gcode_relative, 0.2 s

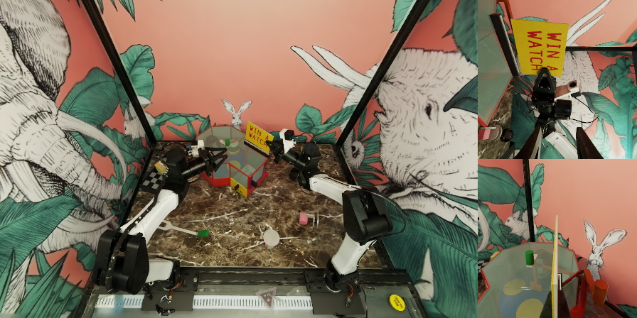R 471 -71 287, 63 77 10, 77 -64 1, 3. L 368 113 324, 55 -84 0, 0 0 100, 32. Camera -122 58 874, 65 0 -76, 1 -100 1

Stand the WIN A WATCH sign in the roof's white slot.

T1 G91 G1 X0.1 Y-0.1 Z-3.6 A-0.4 B0.6 C0.0 S0.0
T2 G91 G1 X0.0 Y0.0 Z0.0 A0.0 B0.0 C0.0 S33.2
